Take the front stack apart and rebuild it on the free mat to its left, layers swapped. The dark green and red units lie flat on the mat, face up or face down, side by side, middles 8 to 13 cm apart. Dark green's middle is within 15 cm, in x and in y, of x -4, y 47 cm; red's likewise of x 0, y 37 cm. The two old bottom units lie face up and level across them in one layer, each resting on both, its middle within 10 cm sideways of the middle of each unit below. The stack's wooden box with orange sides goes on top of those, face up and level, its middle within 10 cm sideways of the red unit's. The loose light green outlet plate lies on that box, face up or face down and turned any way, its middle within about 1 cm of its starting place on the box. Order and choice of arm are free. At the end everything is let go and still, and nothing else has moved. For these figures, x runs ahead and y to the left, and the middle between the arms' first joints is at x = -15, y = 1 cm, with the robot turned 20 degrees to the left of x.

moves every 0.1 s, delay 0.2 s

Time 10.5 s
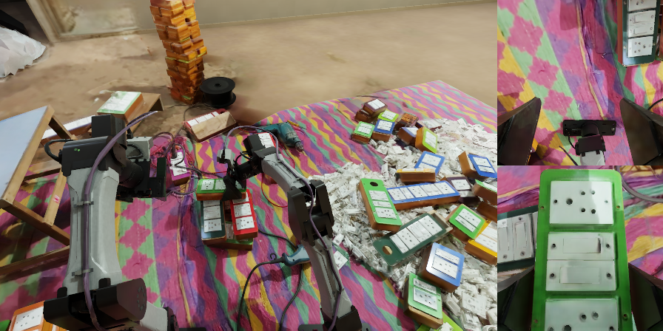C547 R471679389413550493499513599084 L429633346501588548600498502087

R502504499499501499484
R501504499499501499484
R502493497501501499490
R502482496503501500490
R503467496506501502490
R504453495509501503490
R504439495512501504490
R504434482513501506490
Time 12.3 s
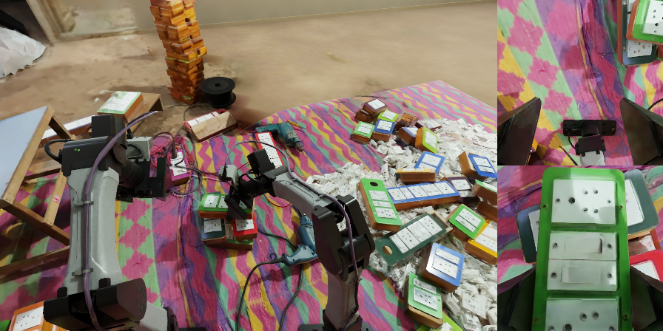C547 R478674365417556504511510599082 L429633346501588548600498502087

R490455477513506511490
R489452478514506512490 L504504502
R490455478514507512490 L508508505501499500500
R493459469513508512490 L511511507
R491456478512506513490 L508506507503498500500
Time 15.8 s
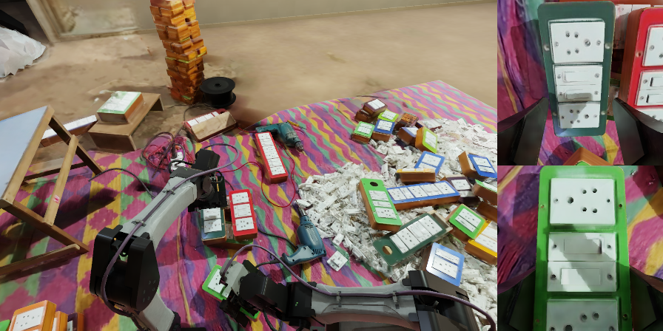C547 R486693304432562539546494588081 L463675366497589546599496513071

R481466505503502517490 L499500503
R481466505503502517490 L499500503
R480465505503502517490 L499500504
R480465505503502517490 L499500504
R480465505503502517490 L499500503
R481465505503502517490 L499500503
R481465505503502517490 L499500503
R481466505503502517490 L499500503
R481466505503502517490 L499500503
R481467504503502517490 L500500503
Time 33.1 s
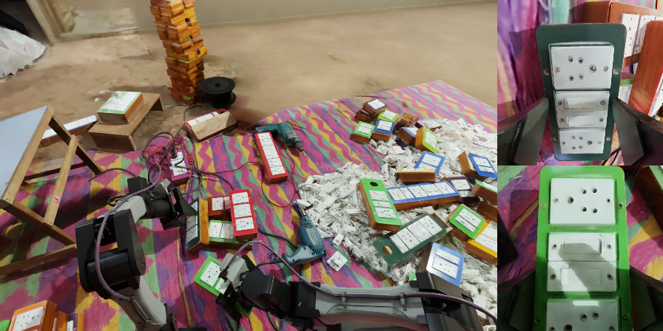C547 R481684305425550542549499587081 L443690367556567549572432512070

L510505483495502496500
L510505483494502496500
L510505483494502496500
L510505483494502496500
L510505483494502496500
L510505483494502496500
L510505483494502496500
L509505485494502496500
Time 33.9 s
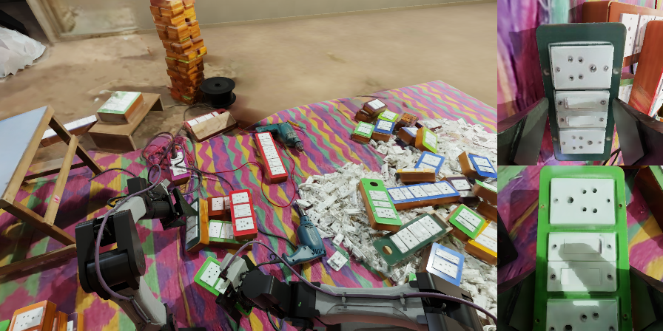C547 R481684305425550542549499587081 L443690367556567549572432511070

L509505486494502496500
L509505486494502496500
L509505486494502496500
L509505486495502496500
L509505486495502496500
L508504488495502497500
L507504490495501498500
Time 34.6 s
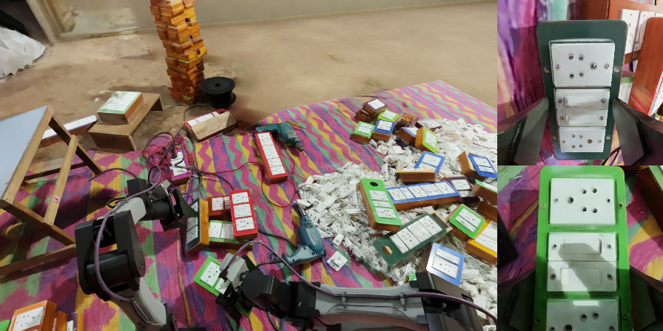C547 R481684305425550542549499587081 L443691366557566549572431511070

L507504490495501498500
L506504490495501498500
L506504490495501498500
L506504490495501498500
L507504490495501498500
L506504490495501498500
L506504490495501498500
L506504491495501498500
L506504491495501498500
L506504491495501498500
L506504491495501498500
L506504491495501498460
L506504491495501498460
L505505493495501499460
L503506494496500499460
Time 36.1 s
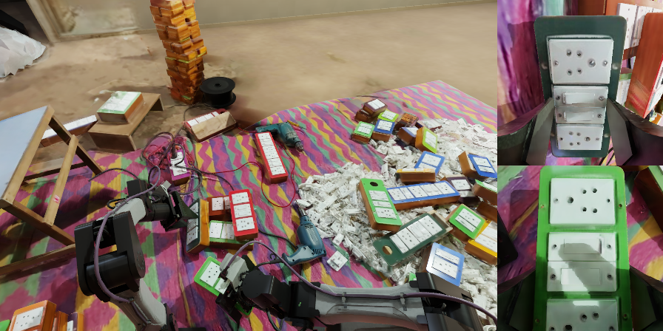C547 R481684305425550542549499587081 L444690365558566548571430511057

L503506494496500499460
L499497493496500499490
L495488493496500499490
L489481490496500499490
L481473490497499500490
L475472494499496504490
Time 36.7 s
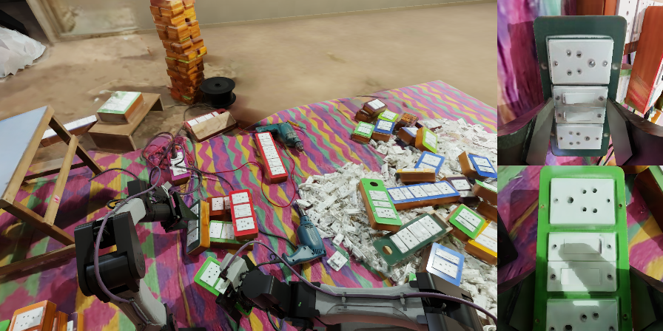C547 R481684305425550542549499587081 L445690362560567545570430511057

L471473499502492509490
L465474501504488516490
L460475500504485521490
L454477497503483523490
L451481492501481523490
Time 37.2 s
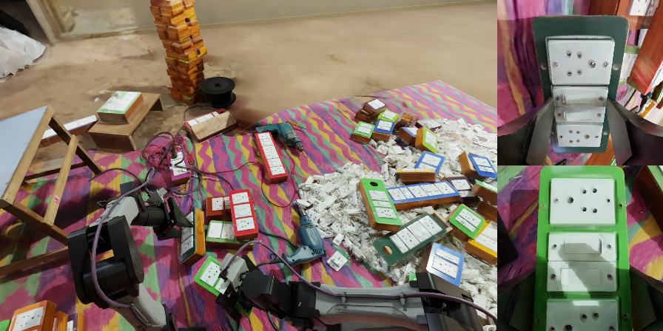C547 R481684305425550542549499587081 L441687353555575537573435523057

L449484490500480524490
L448485489500479525490
L447484489501479526490
L445483490501479526490
L445483491501478527490
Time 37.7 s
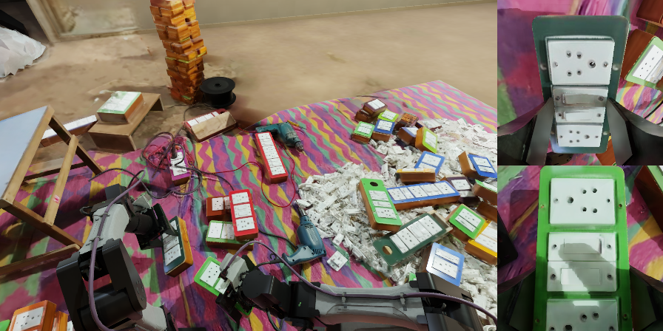C547 R481684305425550542549499587081 L429685343529589536581457540057

L445483492501478528490
L448484494501478529490
L450483497502478529490
L451484500504480526490
L454485502506484523490
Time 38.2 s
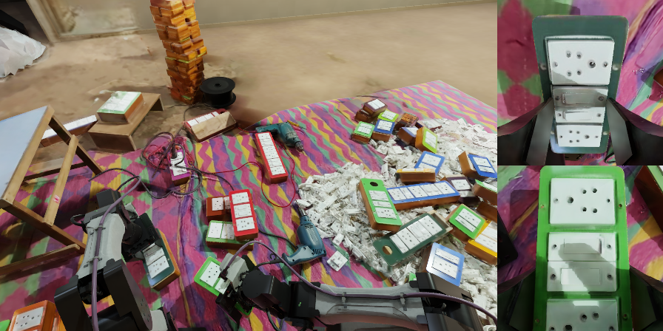C547 R481684305425550542549499587081 L417685333500596528580483557057

L457485506508487520490
L459484509509488518490
L462484514511490516490
L465485518513492515490
L466487520514493514490
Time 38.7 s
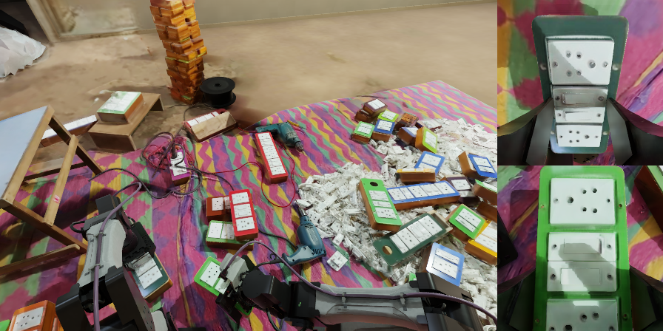C547 R481684305425550542549499587081 L412688326486597519576498565057

L465486523515494514490
L464486525515494514490
L465485527515495515490
L466483527515496515490
L467482527515496514490
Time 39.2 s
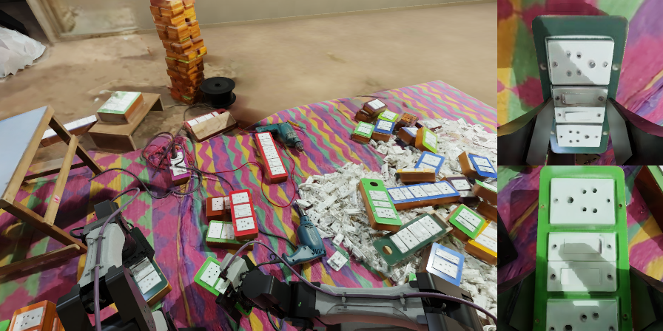C547 R481684305425550542549499587081 L411691323485598516573500568057

L467480527515496514490
L467480527515496514490
L468480527515496514490
L468480527514496514490
L469479527514496514490
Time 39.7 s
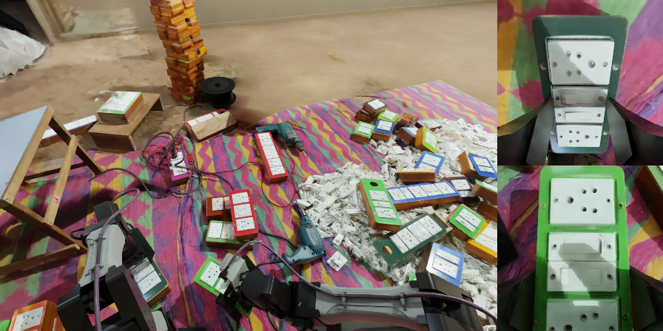C547 R481684305425550542549499587081 L410691323485597517573500568057

L468479527514496514490
L468479527514496514490
L468479527515496514490
L468479527514496514490
L468479527514496514490
L468479527514496514490
L500500500500500500490
hold
L499500502
L494497505502499502490
L494497505502499502490
L487492512504498504490
L472483524508495506490
L464477531510494508490
L466478531510495508490
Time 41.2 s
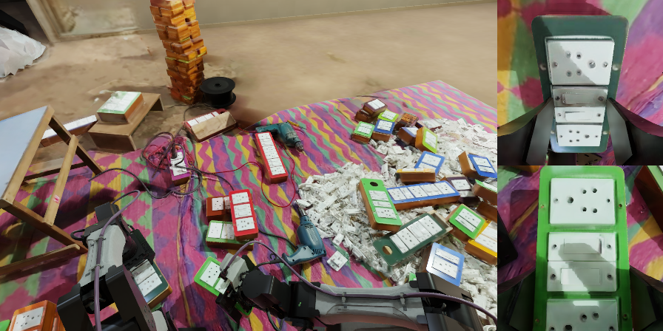C547 R481684305425550542549499587081 L411692322486598515573500568057

L471480528511496509490
L477484523509497508490
L479486521509497508490
L479486521509497508490
L479485521509497508490
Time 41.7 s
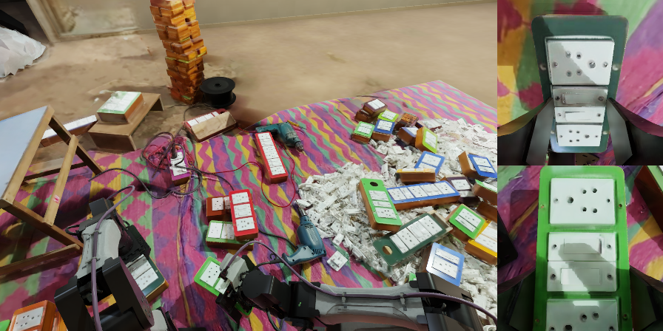C547 R481684305425550542549499587081 L407690324485598515572500570057

L479485521509497507490
L479485522509497507490
L479485522509497507490
L479485521509497508490
L479485521509497508490
L479485521509497508490
L479485521509497508490
L479485521509497508490
L500500500500500500490
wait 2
L493497506503499503490
L491495510504499504490
L491496510504499504490
L491489510506499505490
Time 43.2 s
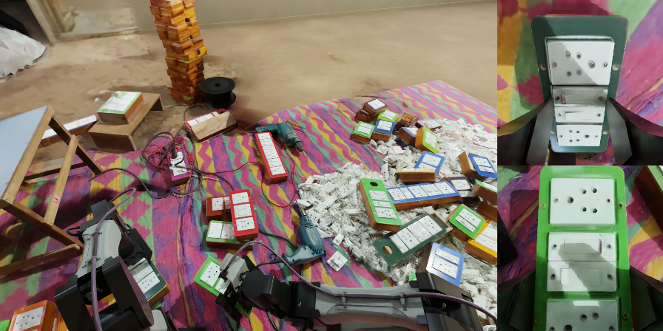C547 R481684305425550542549499587081 L409691322488599511572501570057

L491483510509498507490
L490476510511497509490
L490471511513497510490
L489472512513496510490
L488473514513496510490
L481477522511496509490
L475479527510496508490
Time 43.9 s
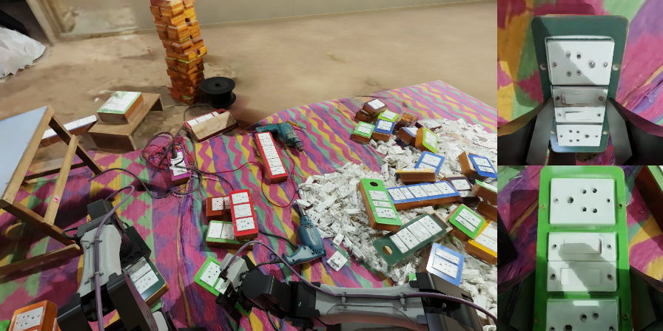C547 R481684305425550542549499587081 L409686321483597518572499570057

L474480528509496507490
L472483530508497507490
L473486529508497507490
L473488528508497507490
L473488527509497507490
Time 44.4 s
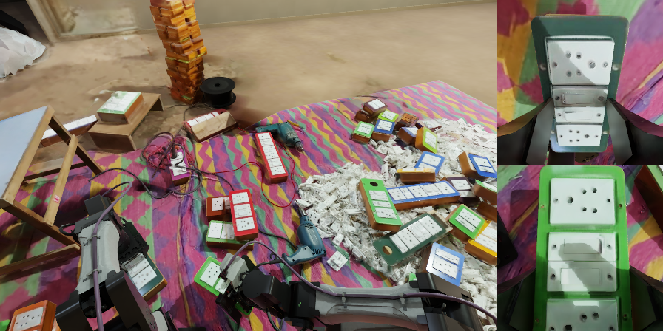C547 R481684305425550542549499587081 L408684324483597519571499570057

L474489526510497508490
L474490526511497509490
L475492527511498509490
L475495526511498509490
L477495524510498508490
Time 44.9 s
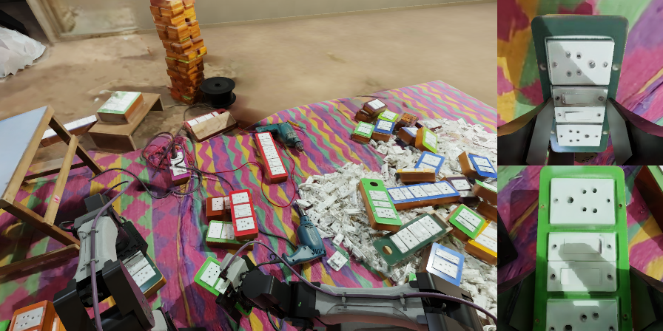C547 R481684305425550542549499587081 L406686325484597517571500570057

L478493522510498508490
L480493520509498508490
L480493519509498507490
L480493519509498507490
L481493519509498507490
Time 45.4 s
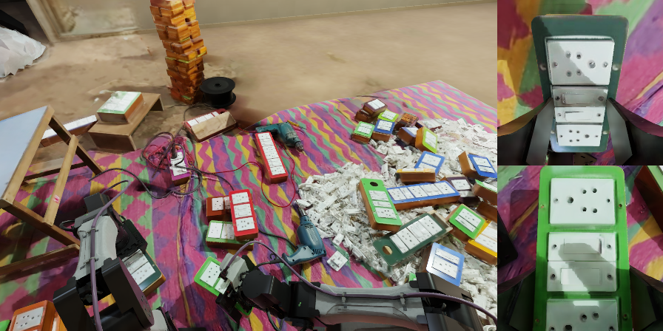C547 R481684305425550542549499587081 L405686327483597518571499570057

L481493519508498507490
L481493518508498507490
L481493518508498507490
L481493519508498507490
L481493519508498507490
L481493519509498507490
L481492519509498507490
L500500500500500500490
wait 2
L495498505502500502490
L493496509504499503490
L492496509504499503490
L492496509504499503490
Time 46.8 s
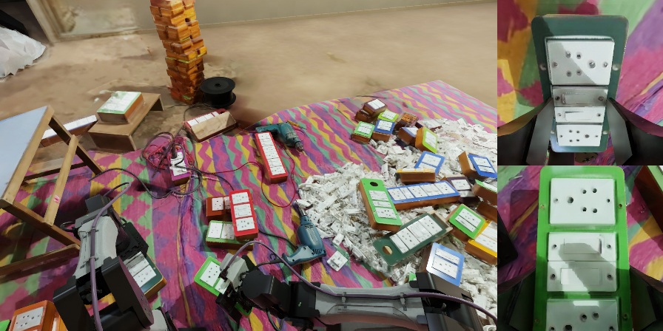C547 R481684305425550542549499587081 L406687325485598515571500570057

L488495514506499505490
L485494519509499506490
L479493526512499509490
L475492530514498511490
L474492531514498511490
L474491530514498511490
L475491529514498511490
L477492525512498509490
L480492522510498508490
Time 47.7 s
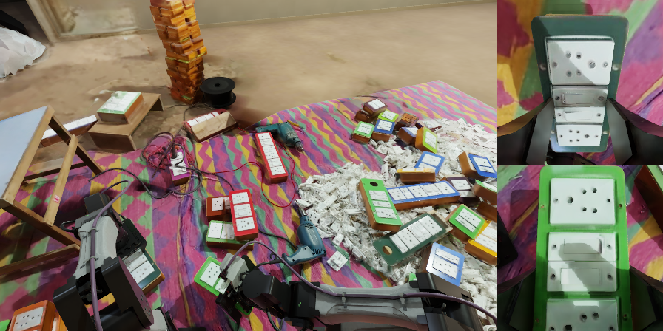C547 R481684305425550542549499587081 L403687329480596522571499570057

L482492519509498507490
L484493515507498506490
L486494513506498505490
L488494510505498504490
L488494510505498504490
L490495508504498504490
L491496505503498503490
L492496504502498503490
L492496504502498503490
L491496505503498503490
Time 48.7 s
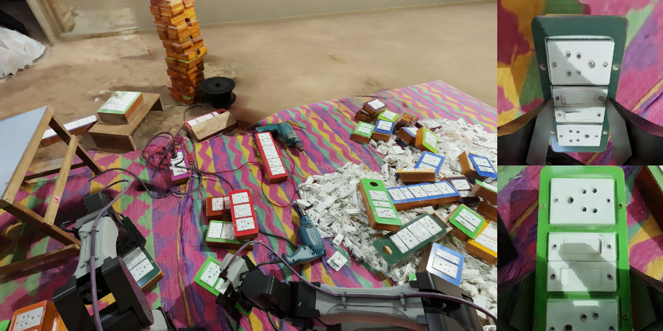C547 R481684305425550542549499587081 L403687330479595524571498570057

L491495507503498503490
L490495508504498503490
L490495508504498503490
L490495508504498504490
L489495508504498504490
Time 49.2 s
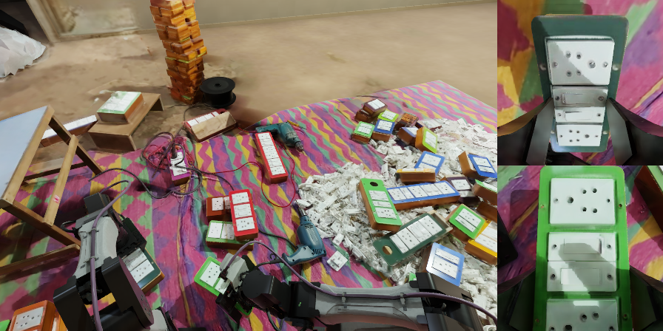C547 R481684305425550542549499587081 L403687330480595522571498570057

L489495508504498504490
L490495508504498504490
L490495508504498504490
L490495508504498504490
L490495508504498504490
L490495508504498504490
L490502508504498504490
L490509508504498504490
L491514508504498503490
L492516507503498503490
L491513508503498503490
L491510509504498503490
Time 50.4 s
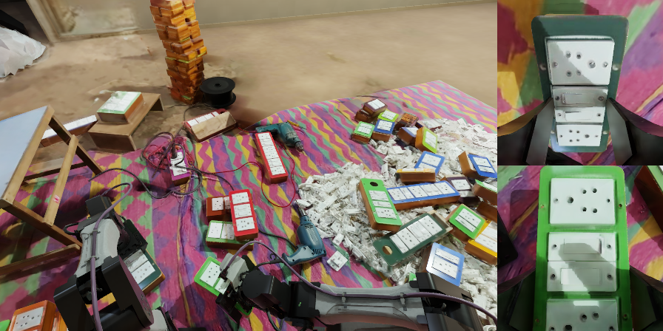C547 R481684305425550542549499587081 L403690329480595523571498570057

L491509509504498503490
L491510508503498503490
L492511507503498503490
L492512507503499503490
L492511507503499503514
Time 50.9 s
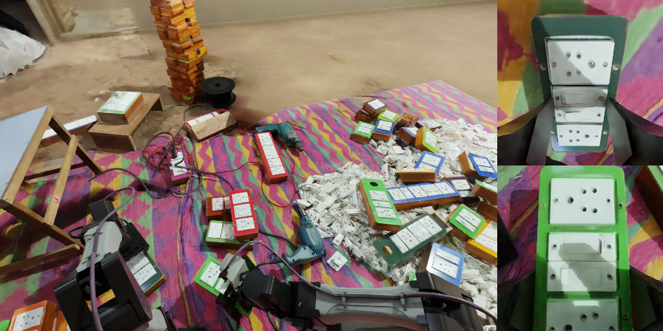C547 R481684305425550542549499587081 L403694330479595523571498571057

L492511507503498503514
L492510507503498503512
L491511504501498504500
L490511504501499504500
L490511504501499504500
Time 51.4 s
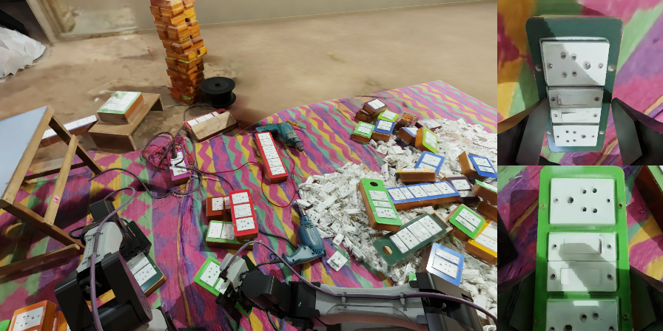C547 R481684305425550542549499587081 L403694331480595525571496571068

L490499504501499504500
L490488504501499504500
L498470507501499504500
L507452512501499504500
L521454517503503503500
L534465517504506502500
L540480512502507500500
L540485512502506500500
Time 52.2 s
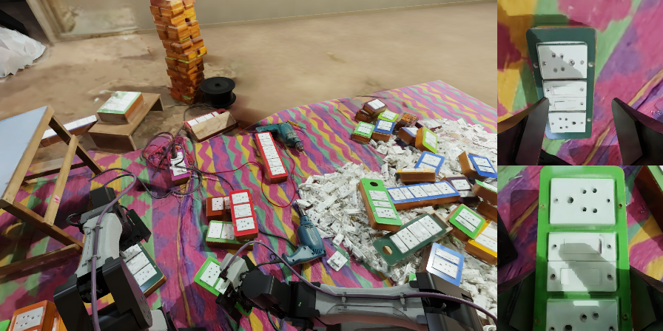C547 R481684305425550542549499587081 L406683336477593529573497568069

L538484517503505500500
L537482520505504501500
L526483517506502502500
L526484517506502502500
L528484518506502502500
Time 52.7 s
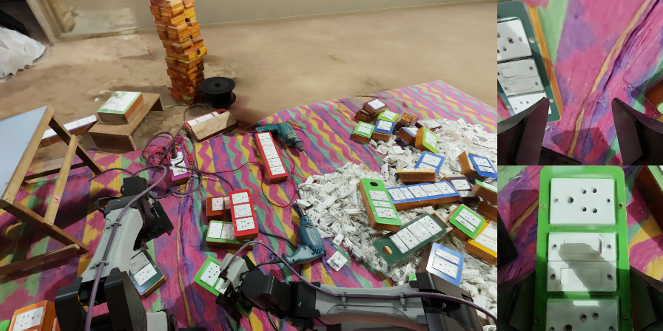C547 R481684305425550542549499587081 L423680341483593532582496557069

L534481522506503502500
L527483519506502501500
L526486519504502501500
L528490519503502501500
L535489523504504501500
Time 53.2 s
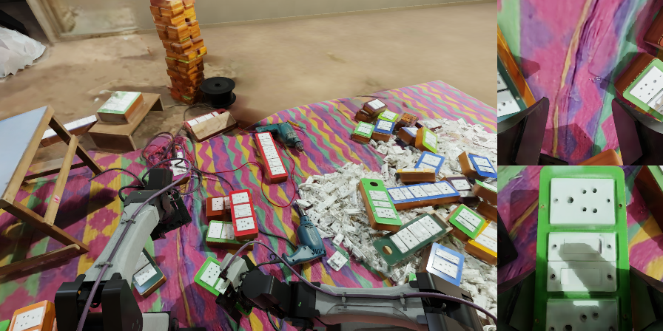C547 R481684305425550542549499587081 L436676347485591539587493549069

L529490519504503501500
L527489519504502501500
L529488522505502501500
L535487525505504501500
L529490520504503501500
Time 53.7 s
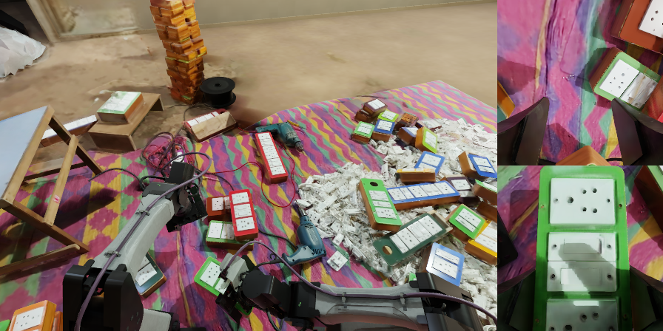C547 R481684305425550542549499587081 L448674352488590542590492542069

L528490520504503501500
L530489522505503501500
L536487525505505501500
L531490520505504501500
L530491520505505501500
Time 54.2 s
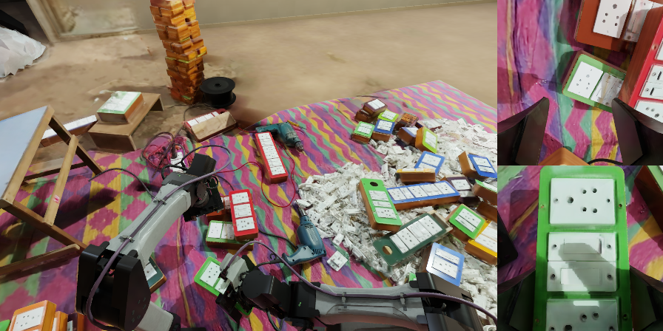C547 R481684305425550542549499587081 L462671360492588546594491533069

L531491521506506501500
L539489527507508501500
L532491522506507500500
L529495523505504501500
L525497522504503501500
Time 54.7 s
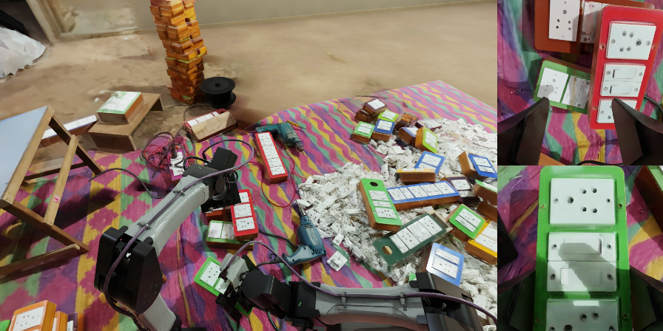C547 R481684305425550542549499587081 L475669365497587549597491522069

L527498524503502502500
L525500519502502502500
L520500515
L511500509
L506503506500499502500
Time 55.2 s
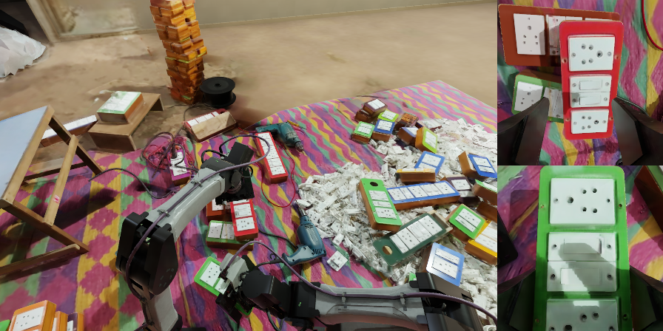C547 R481684305425550542549499587081 L485670371499586551598492516069

L504505505
L504508505499498502500
L504509506499498502500
L505509506498499502500
L505508506
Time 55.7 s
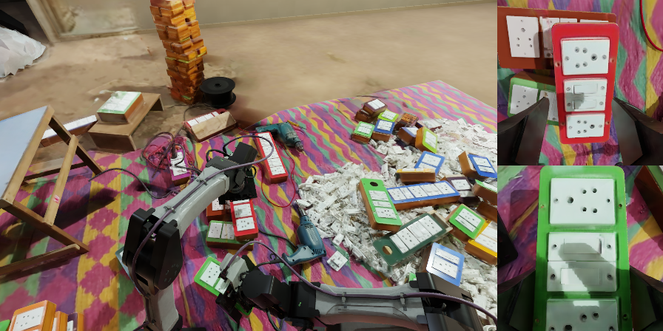C547 R481684305425550542549499587081 L487672372498587550598493516069

L505505505500499502500
L504502504
L504501504
L504500504
L503500504
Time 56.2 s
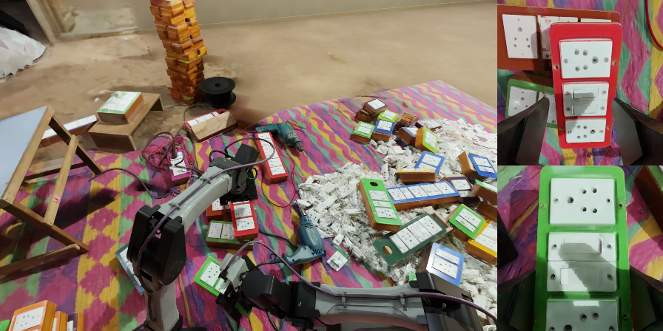C547 R481684305425550542549499587081 L487674372496588548599495516069

L504501504
L504500504
L503501504
L503501504
L503500504
L503501504
L503501504
L503501504
L503501504
L504503503502498501500
L504504502504498501500
L504502502504498501500
L502502502504498500500
L501501503503498499500
L500501504503499499500
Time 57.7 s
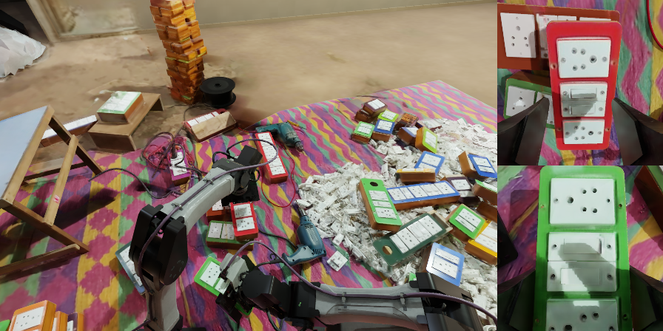C547 R481684305425550542549499587081 L488675372494587549598497517069

L501500504503499499500
L501500504503499499500
L501500504503499499500
L501500504503499499500
L501500503503499499500
L501500503
L501499502
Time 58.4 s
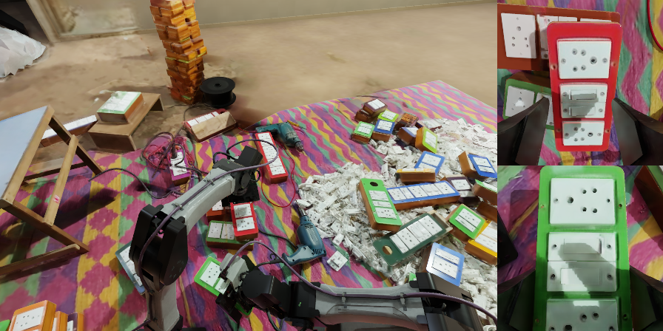C547 R481684305425550542549499587081 L488675372494587549598497518069

L501498502
L501498501
hold
hold
hold
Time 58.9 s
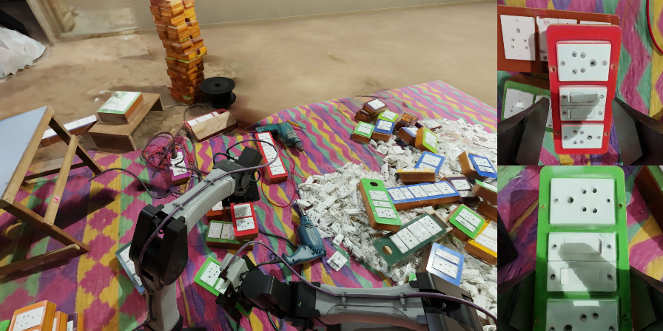C547 R481684305425550542549499587081 L488676373494586550598497519069

L500498500
L501497500
L501496500
L501496500
L500496500
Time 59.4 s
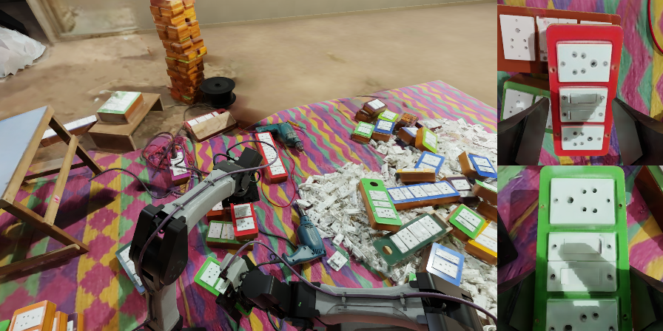C547 R481684305425550542549499587081 L488676373494586550598497519069

L502502501500500500500
L503509501498500501500
L503511501497500502500
L503515501496500502500
L502517501496500503500
L502516501496500503500
L501516501496501503500
L501517501495500503500
L500518501495500503500
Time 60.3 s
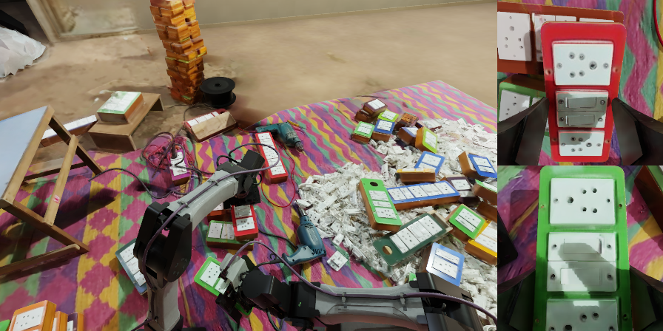C547 R481684305425550542549499587081 L489680373492587548598499519069

L500522501494500503500
L500517501495500503500
L501513501497500502500
L500513501497500502460
L500513501497500502460
L499513500496500502460
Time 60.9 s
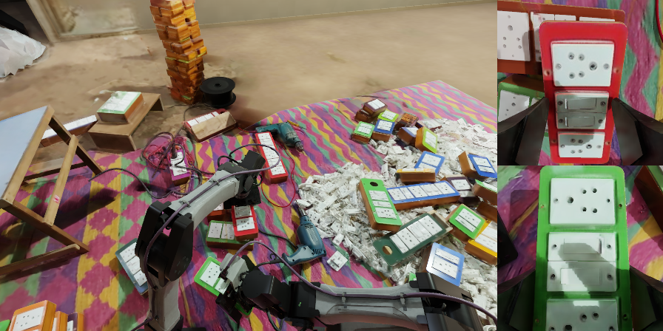C547 R481684305425550542549499587081 L489681373492588547598499519063

L499514500496500502460
L499513500496500502460
L498502500499500501490
L497490499502500499490
L496468498507500496490
L494446498513500493490
L483441493514499492490
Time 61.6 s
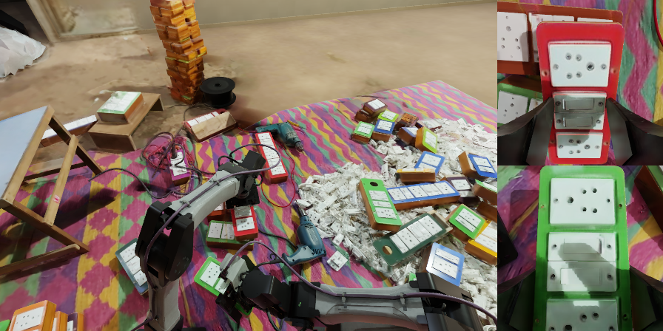C547 R481684305425550542549499587081 L489680373492588548598499519057

L472445490513497493490
L469462491509497495490
L463481492504493497490
L461493491499490499490
L460497489497488499490
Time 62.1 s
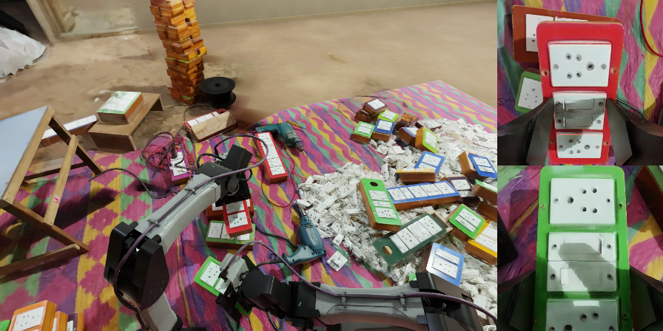C547 R481684305425550542549499587081 L481666369495582557597490522057

L458495486498488499490
L455495482497488499490
L454496479497488499490
L466495484498491499490
L467497484497492499490
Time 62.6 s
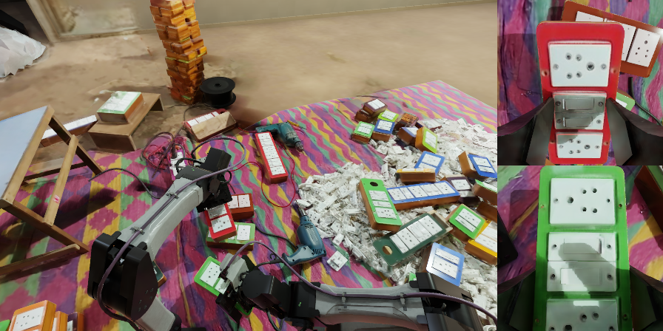C547 R481684305425550542549499587081 L465668365486584553593492537057

L466498483497492499490
L458499480496490499490
L467498482497492498490
L469497482497493498490
L469499482496494498490
